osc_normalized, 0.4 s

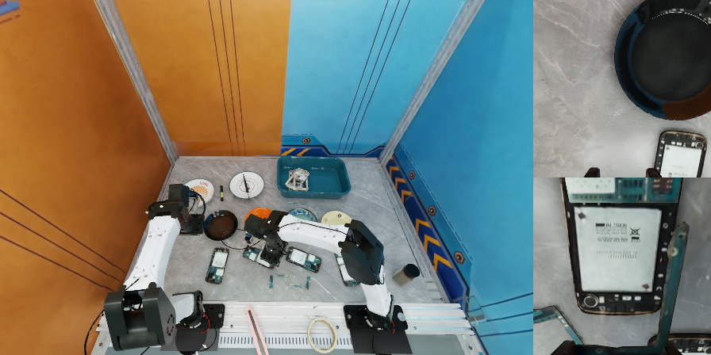R 183 32 54, -2 -3 -100, 91 -42 0, 47. L 256 325 141, 32 0 -95, 1 -100 0, 27. Camera -125 64 874, 65 0 -76, 1 -100 0

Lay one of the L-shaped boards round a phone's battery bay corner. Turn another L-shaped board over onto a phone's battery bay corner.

[-0.010, -0.023, -0.080, 0.007, -0.005, 0.001, 0.13, 0.000, 0.000, 0.000, 0.000, 0.000, 0.000, 0.40]
